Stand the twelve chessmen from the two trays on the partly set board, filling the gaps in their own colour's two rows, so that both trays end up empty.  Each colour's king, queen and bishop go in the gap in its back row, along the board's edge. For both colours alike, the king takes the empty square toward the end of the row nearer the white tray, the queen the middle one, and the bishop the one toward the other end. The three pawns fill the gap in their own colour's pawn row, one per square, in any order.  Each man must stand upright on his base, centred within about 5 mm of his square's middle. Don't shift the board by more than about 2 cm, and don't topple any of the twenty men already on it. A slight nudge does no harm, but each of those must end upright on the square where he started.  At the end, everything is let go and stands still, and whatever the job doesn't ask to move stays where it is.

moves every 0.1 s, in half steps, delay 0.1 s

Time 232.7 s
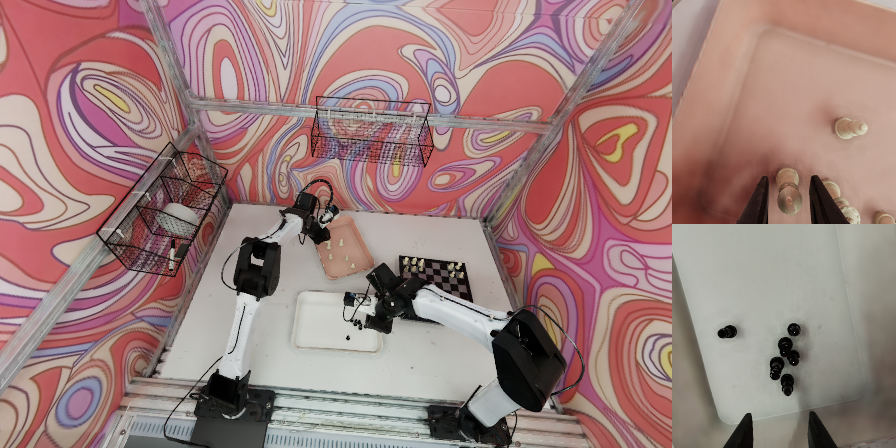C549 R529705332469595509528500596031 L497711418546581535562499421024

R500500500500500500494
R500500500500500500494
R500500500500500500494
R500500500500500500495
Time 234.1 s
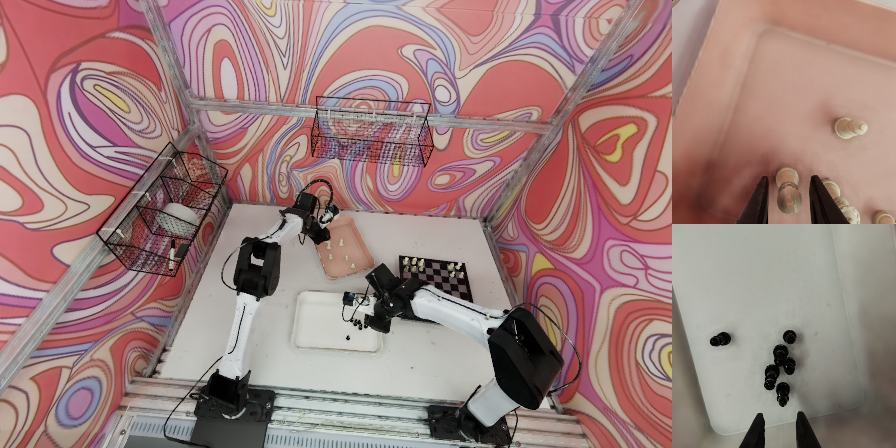C549 R528707333468594511527499596019 L497711418546582535562499421024

R500536502
R500532502
R500534502
R502530502
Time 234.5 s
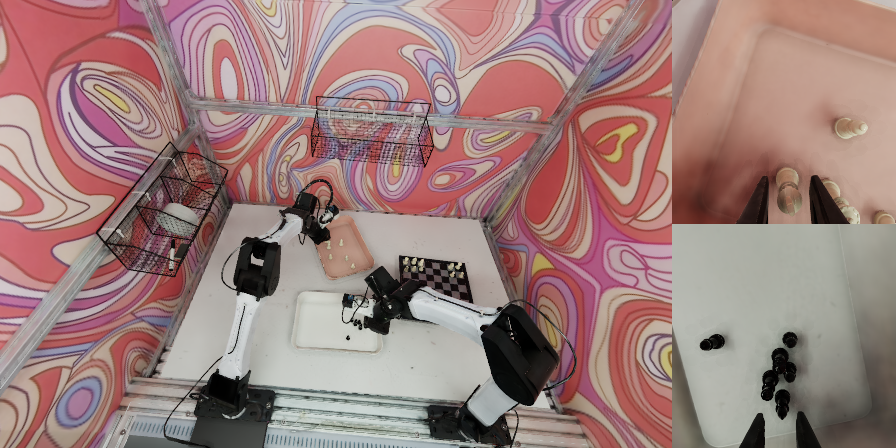C549 R528710333468594511527499596019 L497711418546582535562499421024

R502530502
R500530502
R502528500
R502524500
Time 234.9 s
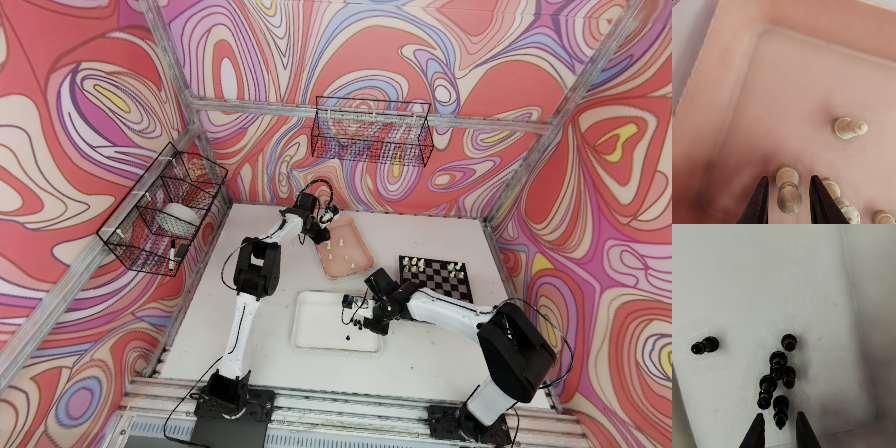C549 R528712333467594511527498596019 L497711418546582535562499421024

R502520500
R502518500
R502518500
R504518498
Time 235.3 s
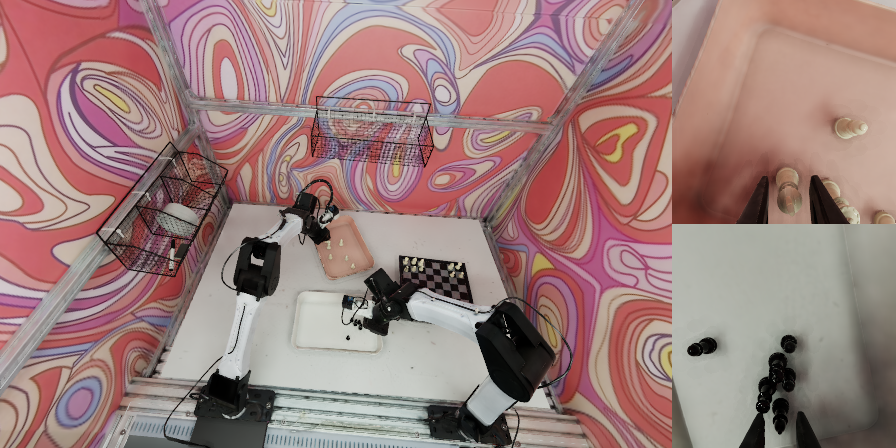C549 R528713333467594511527498596019 L497711418546582535562499421024

R504514498
R502506500
hold
hold
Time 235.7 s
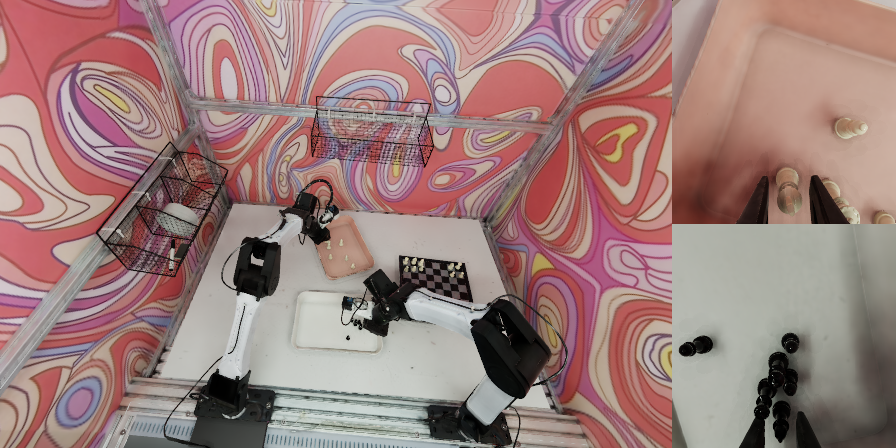C549 R528715333469594509528500596019 L497711418546582535562499421024

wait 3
R500500500500500500495 L500500500500502500495
R500500500500500500495 L500500500500502500495
R500500500500500500494 L500500500500500500494
R500500500500500500495 L500496502502500500494
R500500500500500500495 L500496502502500500494
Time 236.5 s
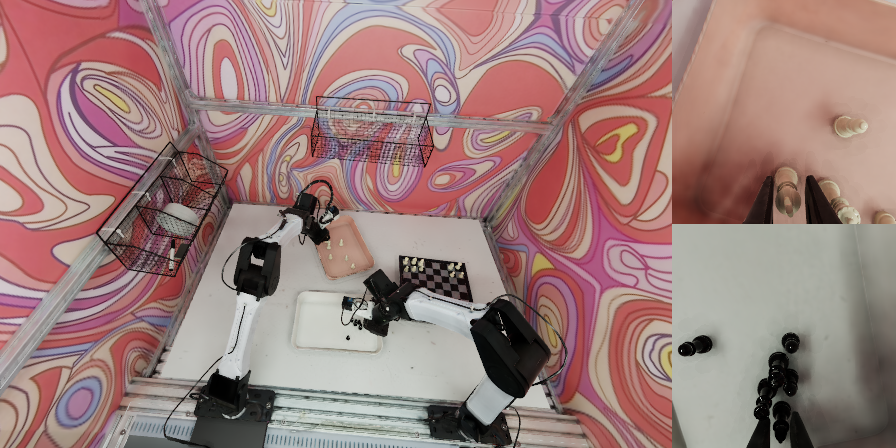C549 R528715333469595509528500596011 L497711418546582534561498421017

R500500500500500500495 L500496502502500500494
R500500500500500500495 L500496502502500500495
R500500500500500500495 L500496502502500500495
R500500500500500500495 L500496502502500500495
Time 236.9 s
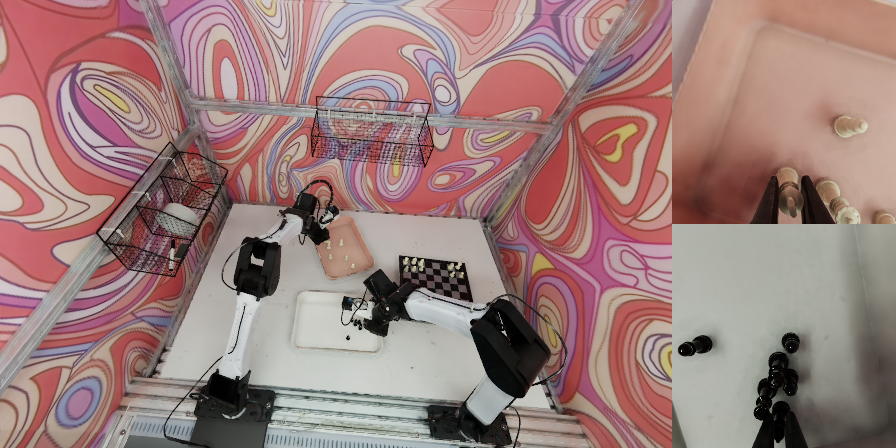C549 R528715333469595509528500596008 L497711418546582534561498421013

R500500500500500500507 L500496502502500500507
L500496502
R500490500 L500482502
R500478500 L500468500
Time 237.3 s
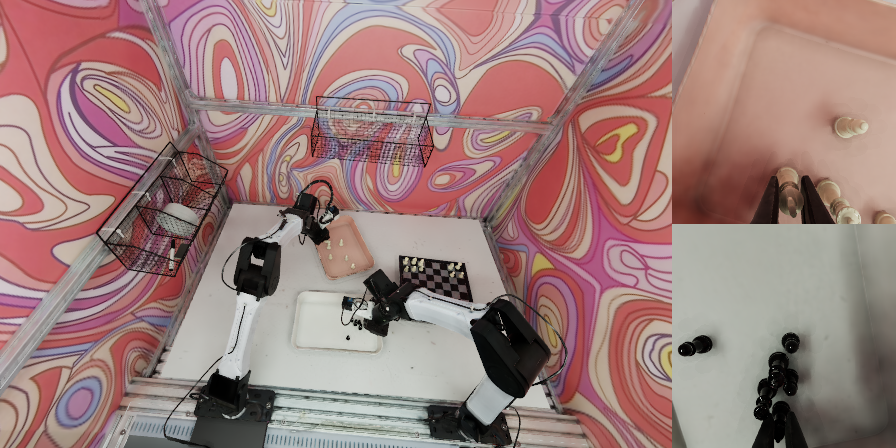C549 R528715333469595509528500596008 L497711418546582534561498421012

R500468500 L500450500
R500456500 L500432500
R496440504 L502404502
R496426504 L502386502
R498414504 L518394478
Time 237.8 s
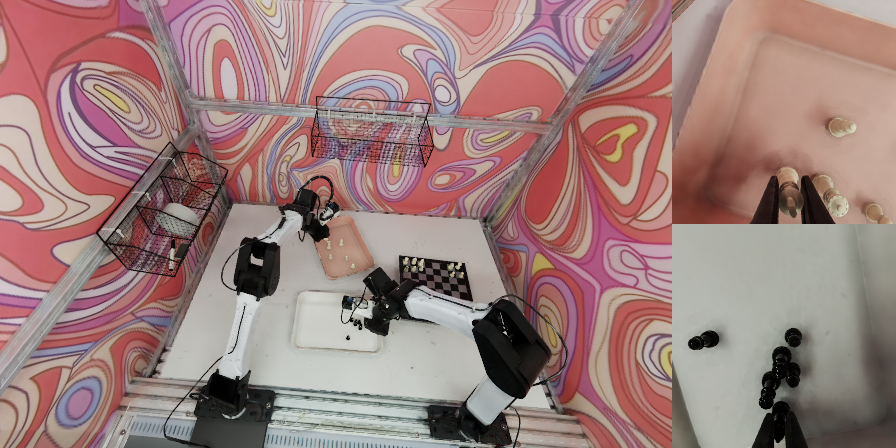C549 R529712333470595507528501596008 L498705418546582534561498421012

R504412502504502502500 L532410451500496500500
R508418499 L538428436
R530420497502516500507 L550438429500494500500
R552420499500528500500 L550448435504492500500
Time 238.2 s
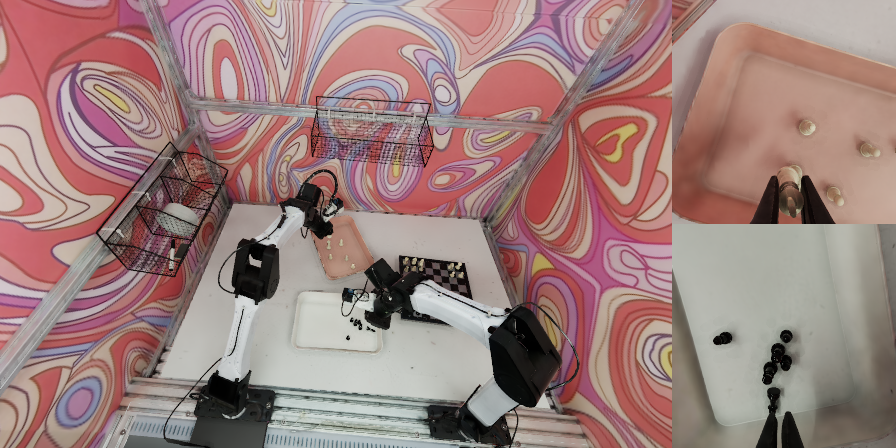C549 R528702334469595509528500596004 L502697412547582532560497420012

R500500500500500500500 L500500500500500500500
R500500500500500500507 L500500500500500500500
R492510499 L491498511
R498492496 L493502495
